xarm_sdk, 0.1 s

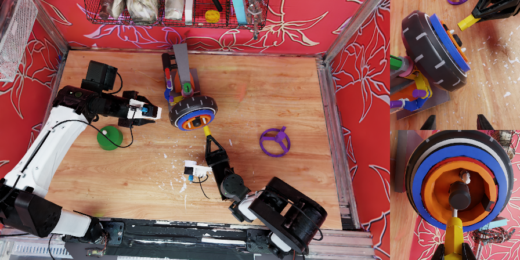R 301 -71 132, 94 35 1, -9 21 97, 17. L 342 112 221, 19 -68 -71, -93 11 -35, 37. Camera 24 -38 890, 38 2 -93, 5 -100 -1
right.set_servo_cartesian([301.1, -71.3, 132.4, 89.1, 13.0, 110.3])
right.set_gripper_position(158)
left.set_servo_cartesian([342.3, 112.4, 221.0, -153.4, -37.7, -113.6])
left.set_gripper_position(334)

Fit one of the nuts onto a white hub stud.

right.set_servo_cartesian([301.1, -71.6, 133.5, 89.1, 13.0, 110.2])
right.set_gripper_position(0)
left.set_servo_cartesian([342.3, 112.4, 220.9, -153.4, -37.7, -113.7])
left.set_gripper_position(336)
